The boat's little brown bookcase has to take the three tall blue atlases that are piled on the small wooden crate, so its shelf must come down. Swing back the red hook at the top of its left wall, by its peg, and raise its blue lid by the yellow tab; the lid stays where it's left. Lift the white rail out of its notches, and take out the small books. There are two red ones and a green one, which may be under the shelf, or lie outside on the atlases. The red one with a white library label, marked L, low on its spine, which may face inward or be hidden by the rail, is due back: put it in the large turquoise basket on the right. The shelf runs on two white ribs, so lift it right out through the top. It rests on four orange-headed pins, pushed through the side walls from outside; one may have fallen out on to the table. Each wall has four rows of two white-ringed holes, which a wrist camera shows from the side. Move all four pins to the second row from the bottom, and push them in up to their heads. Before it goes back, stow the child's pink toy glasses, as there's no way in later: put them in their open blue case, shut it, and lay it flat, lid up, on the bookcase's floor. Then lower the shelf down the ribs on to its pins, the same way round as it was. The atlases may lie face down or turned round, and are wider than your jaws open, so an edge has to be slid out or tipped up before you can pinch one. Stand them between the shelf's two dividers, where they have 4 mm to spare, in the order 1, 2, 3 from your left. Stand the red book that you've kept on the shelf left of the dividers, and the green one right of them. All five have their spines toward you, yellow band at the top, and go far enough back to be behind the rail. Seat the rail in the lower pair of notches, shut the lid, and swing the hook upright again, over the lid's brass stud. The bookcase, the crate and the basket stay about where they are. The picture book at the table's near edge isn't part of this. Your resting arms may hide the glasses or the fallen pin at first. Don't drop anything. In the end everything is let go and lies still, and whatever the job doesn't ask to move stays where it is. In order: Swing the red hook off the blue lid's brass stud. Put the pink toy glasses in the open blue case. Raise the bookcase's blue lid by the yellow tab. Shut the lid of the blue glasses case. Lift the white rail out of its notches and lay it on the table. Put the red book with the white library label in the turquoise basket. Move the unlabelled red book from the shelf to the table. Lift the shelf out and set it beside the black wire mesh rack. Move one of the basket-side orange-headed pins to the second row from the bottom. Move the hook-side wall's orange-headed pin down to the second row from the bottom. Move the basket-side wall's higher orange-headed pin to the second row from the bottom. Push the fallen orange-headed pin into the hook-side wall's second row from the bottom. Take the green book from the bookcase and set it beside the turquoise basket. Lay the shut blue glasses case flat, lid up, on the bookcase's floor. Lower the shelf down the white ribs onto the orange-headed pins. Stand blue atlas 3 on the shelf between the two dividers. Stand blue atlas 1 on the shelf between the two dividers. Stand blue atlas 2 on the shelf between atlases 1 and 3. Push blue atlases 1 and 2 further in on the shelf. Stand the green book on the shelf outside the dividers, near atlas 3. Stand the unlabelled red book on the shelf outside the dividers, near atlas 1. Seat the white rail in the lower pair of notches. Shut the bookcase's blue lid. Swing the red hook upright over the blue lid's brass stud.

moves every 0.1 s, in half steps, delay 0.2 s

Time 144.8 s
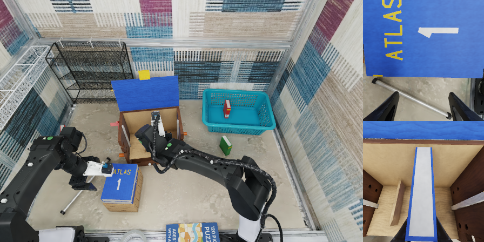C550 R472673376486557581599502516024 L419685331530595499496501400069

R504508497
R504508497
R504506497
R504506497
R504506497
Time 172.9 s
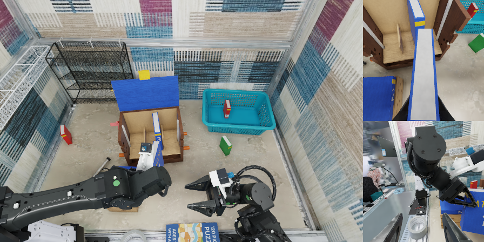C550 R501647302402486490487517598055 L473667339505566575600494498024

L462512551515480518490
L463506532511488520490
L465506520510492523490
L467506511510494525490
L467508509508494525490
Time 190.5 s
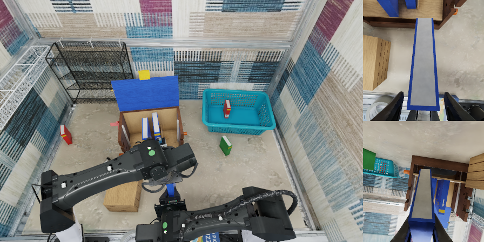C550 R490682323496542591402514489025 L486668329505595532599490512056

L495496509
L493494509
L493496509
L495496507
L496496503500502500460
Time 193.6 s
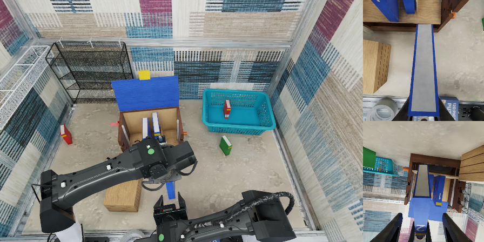C550 R489676314492541591402512486055 L486668331505594534599491511024

R514506498497508494500
R512508500497506494500
R508510499497504494500
R506510499497504492500
R504508499497504494500
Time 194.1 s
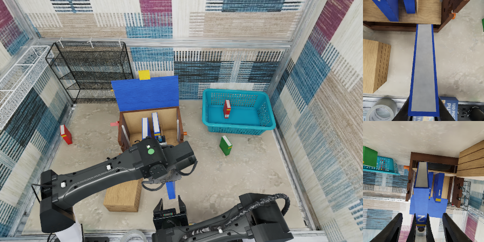C550 R490676313494541591401512488055 L486668331505594534599491512024

R502506500
hold
hold
hold
hold
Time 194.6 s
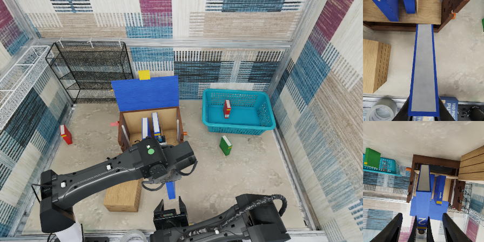C550 R491677312496543590402514489055 L486668331505594534599491512024

hold
R514496498495504519500 L498492514520498501490
R528494497490508540500 L493484530541498503490
R548490498483514568500 L475484545566494509490
R561482500478518589500 L460480551582492517490
R562486510472524602500 L455482550584492519490
R560494523469530608500 L458480551584490519490
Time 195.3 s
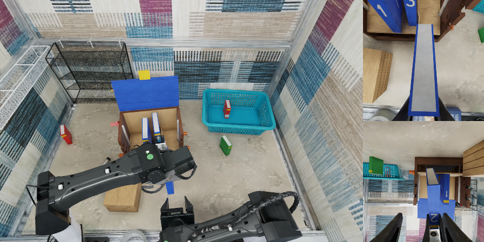C550 R500675313489547588401484496055 L482668335499583556599494510024

R552508536465536607495 L465490556567492515490
R542516546463540607495 L469496560551492514490
R529520552463542607495 L475496557532494509490
R519522554465540609500 L476498551520496509490
R512518559468538613500 L479494534515496508490
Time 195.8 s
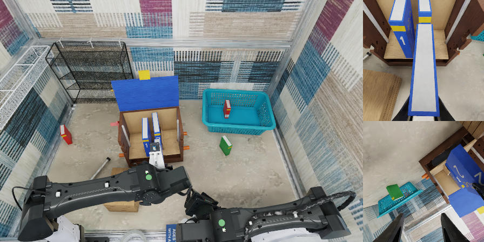C550 R517678322481554582431434528050 L476671343492565576599499512024

R504512562470536616500 L485492519513500508490
R499502569477532621500 L489490508511500508490
R492492574486528626500 L487490506511500508490
R495480582497524628495 L487490504510500509490
R496464588507520633495 L487490504510500509490
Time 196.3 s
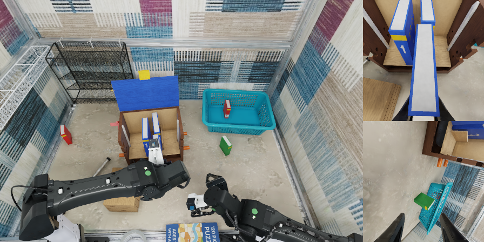C550 R529688334479557579489418556049 L476672346491564577599498513024

R507450594516516633500 L488490504509500507490
R516442597523512630500 L490492504507500505490
R527432593530508625500 L494496503
R535422588536504620500
R546416582538502611500
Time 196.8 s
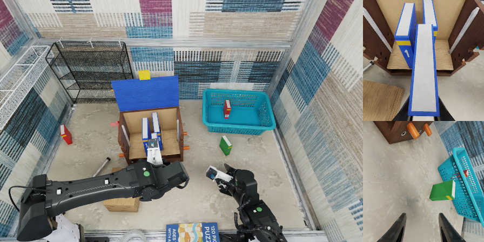C550 R543698350474549583561442553045 L474670346489560579599501513024

R562416583540504607500
R571436586534508598500
R573456587529510589500
R542464582524504563500
R513462581526498538500
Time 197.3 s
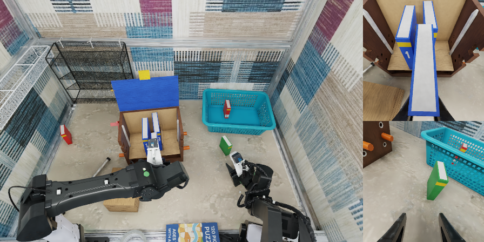C550 R553704361465538586590490542045 L474670347489560580599501513024

R493440558533494515500
R487422533539492502500
R489424518536492496500
R490436514530492497500
R491444510528492496500
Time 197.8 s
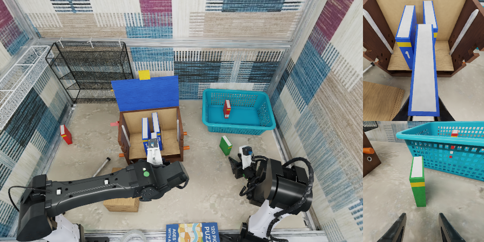C550 R556706370462531587592507538045 L474670347489560580599501513024

R491444510528494496500
R493448509525494494500
R495458507521496494500
R497466507515498495500
R499478504512500496500
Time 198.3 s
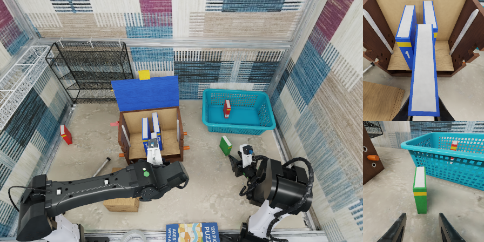C550 R555702371460524588591503541045 L474670347489560580599501513024

R500488502506500497500
hold
hold
R502504498
R502504498
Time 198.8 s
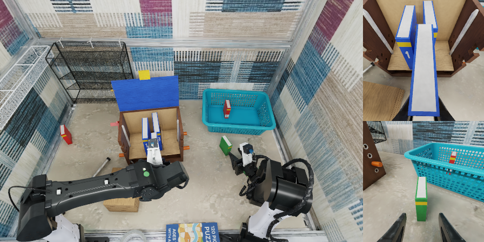C550 R555699372460521589591500541045 L474670347489560580599501513024

R502504498
R502504500
R502506500
R502508500
R502508500
R502508500
R500506500
R500506500
R500504500
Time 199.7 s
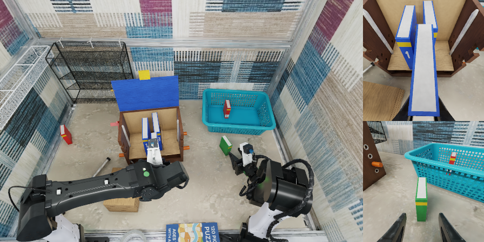C550 R555699372460521589591500541045 L474670347489560580599501513024

hold
hold
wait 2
L495500497496492501490
L490502491490484502490
L488502490486478502490
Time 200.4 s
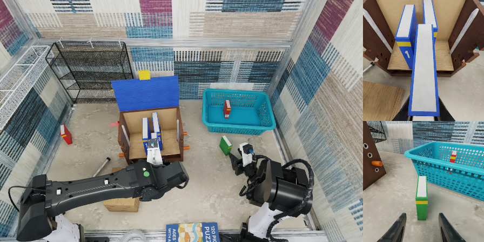C550 R555699371460522589591501541045 L474670346489560579599501513024

L488506490485474505490
L490510489483472507490
L492510491481470507490
L497506492481470505490
L495506495483474505490
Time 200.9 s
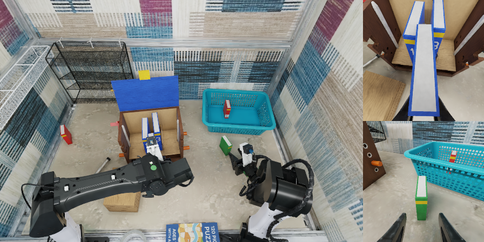C550 R555699371460522589591500541045 L474668345480566573596499527024

L491508495485478508490
L491508497487480508490
L498508498487482508490
L498508500487484508490
L495510505489488510490
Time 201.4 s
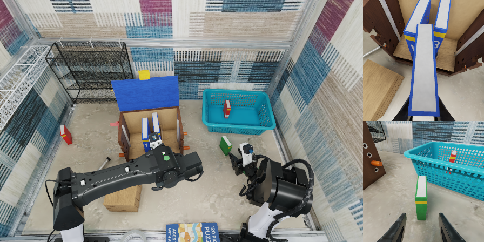C550 R555699372460522589591500541045 L478667346474571566592497539024

L493512507491492510490
L493512509493496509490
L498512512495496507490
L501512516495498507490
L500514512495498507490
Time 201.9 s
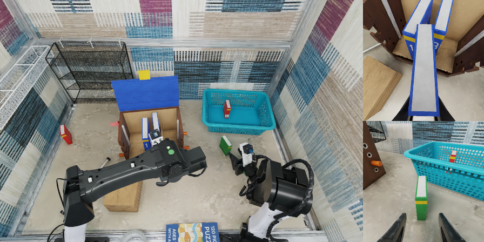C550 R555699372460522589591500541045 L478666347473573563590496543024

L500514514497502509490
L503516516502506510490
L504516522504508510490
L500516522506508511490
L494508525508508511490
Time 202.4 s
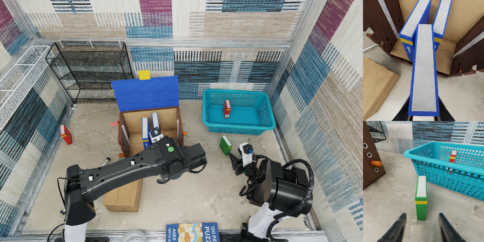C550 R555699372460522589591500541045 L480667349474573563590495542024

L492502528512510510490
L488496528514510510490
L489496532515514508490
L490498536520516509490
L500500500500500500490
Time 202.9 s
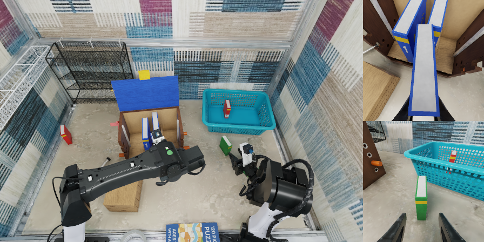C550 R555699372460522589591500541045 L478670350476572566593498537024

L500500500500500500490
hold
L496508499
L496508499
L496506501
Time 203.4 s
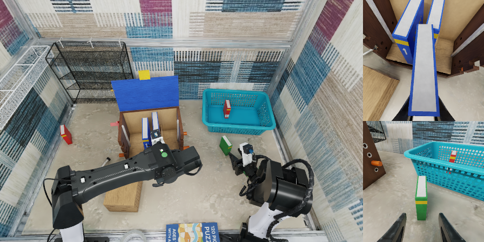C550 R555699372460522589591500541045 L478669350478571567594496534024

L496506501
L496506503507504507490
L497506505515510508490
L494504503520512511490
L493494505524514508490
L497490505519510507490
L496490501519512507490
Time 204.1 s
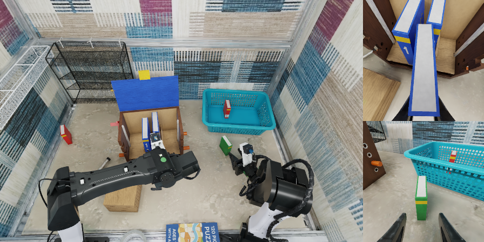C550 R555699372460522589591500541045 L476672349479566572595498530024

L496490501520512509490
L494488501517510507490
L494488501515508508490
L494488501513506508490
L491490497511506508490
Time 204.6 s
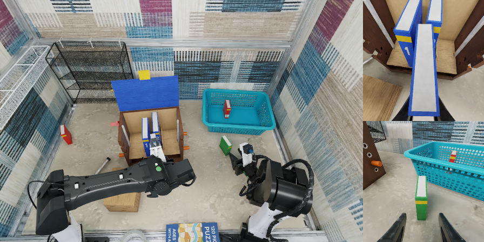C550 R555699371460522589591500541045 L475674348481561577597500524024

L489492496511506508490
L489492496510504509490
L491490497507504507490
L496490501507502505490
L497488505507504505490
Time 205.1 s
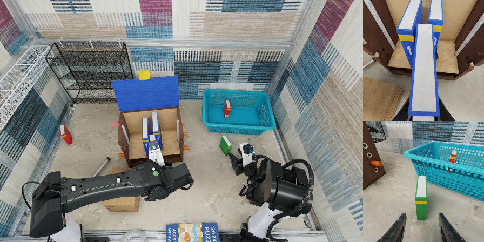C550 R555699372460522589591500541045 L474674348481558579598501522024

L498488511505504505490
L494488515505502505490
L493488517505500503490
L494488513507500503490
L494490511505500503490
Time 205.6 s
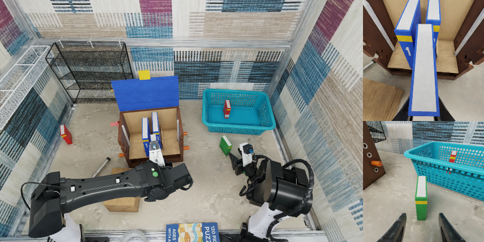C550 R555699372460522589591500541045 L474674348482558579598502520024

L499490508
L503488508
L506488509
L510488509
L514488510
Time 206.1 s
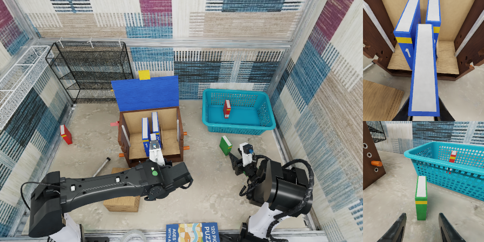C550 R555699372460522589591500541045 L474674349482558580598502520024

L516488510
L513494508
L509498507505500505490
L504498501501502506490
L503496495499504504490
L503496493499504504490
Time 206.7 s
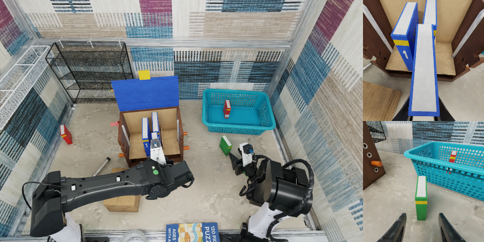C550 R555699372460522589591500541045 L475673349483558580598501520024

L497496494497506505490
L491494495496508503490
L487492494496510503490
L483488497496510501490
L491486497498508498490
L492490501500506498490
L488492502
